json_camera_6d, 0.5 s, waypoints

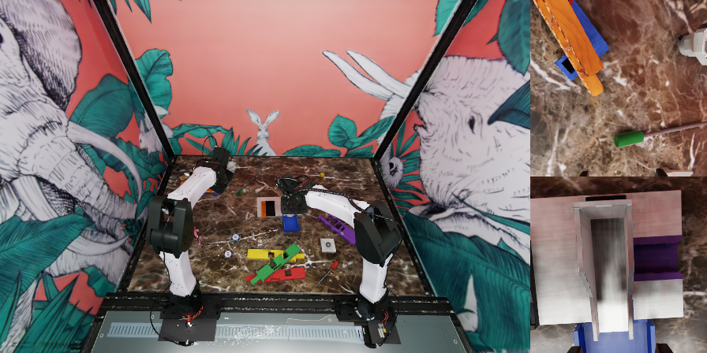R 112 137 922, -1 32 95, 100 1 0, 42. L -182 32 949, -4 21 98, 50 -84 20, 38. Camera 874, 1 -64 -77
{"right": {"position": [0.112, 0.137, 0.922], "rotation": [0.007, -0.949, 0.316, 1.000, 0.009, 0.004], "gripper": 0.042}, "left": {"position": [-0.182, 0.032, 0.949], "rotation": [-0.863, -0.501, 0.071, 0.504, -0.840, 0.199], "gripper": 0.038}}

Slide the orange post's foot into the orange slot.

{"right": {"position": [0.112, 0.136, 0.922], "rotation": [0.008, -0.950, 0.311, 1.000, 0.009, 0.002], "gripper": 0.041}, "left": {"position": [-0.250, 0.021, 0.958], "rotation": [-0.819, -0.462, -0.339, 0.289, -0.844, 0.452], "gripper": 0.038}}
